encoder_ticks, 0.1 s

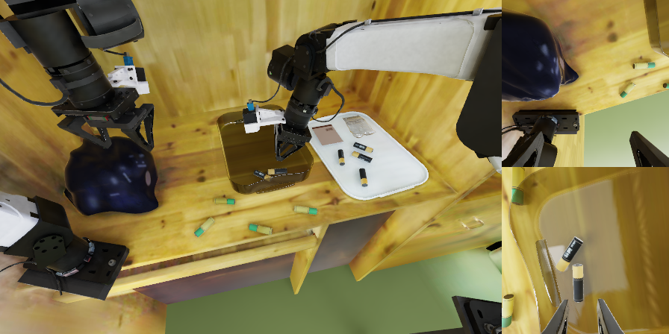R joints 48 142 128 -70 -21 -49, 296 14 64, -19 31 -93, 98 16 -15, 29. L joints -37 76 75 -90 0 -37, 159 279 201, -1 0 -100, -1 -100 0, 85. Camera -77 -5 439, 64 17 -75, 17 -98 -7
2592,3660,3504,1251,1814,1488,29,1626,2909,2906,1024,2052,1626,85

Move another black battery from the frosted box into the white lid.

2591,3664,3507,1250,1817,1488,29,1626,2909,2906,1024,2052,1626,85
